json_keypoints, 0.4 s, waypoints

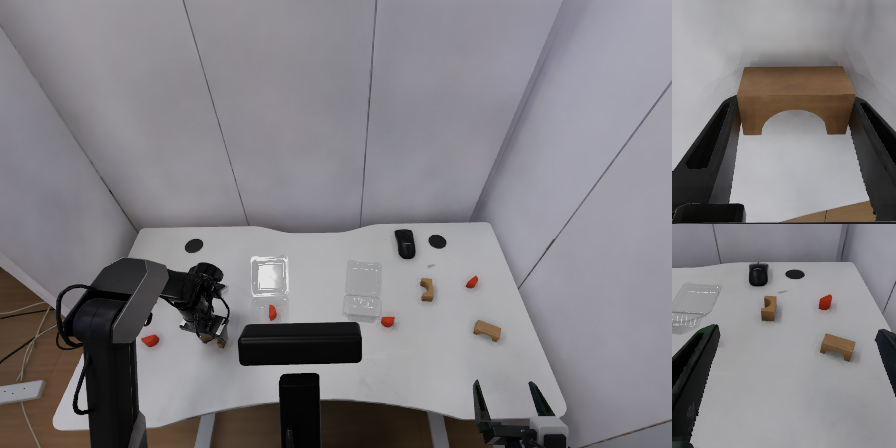R 130 -335 241, 100 -2 -9, -2 -100 -2, 92. L 320 285 31, 0 0 -100, -25 -97 0, 59. Camera -46 -36 891, 66 0 -75, 0 -100 0
{"right": {"points": [10.0, -332.2, 251.7, 130.8, -278.5, 242.4, 128.4, -390.6, 240.6]}, "left": {"points": [319.0, 284.6, 150.8, 309.8, 246.3, 30.7, 329.4, 323.2, 30.9]}}

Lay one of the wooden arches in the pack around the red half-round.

{"left": {"points": [318.8, 284.5, 162.7, 310.0, 249.6, 42.6, 328.0, 319.9, 42.8]}}
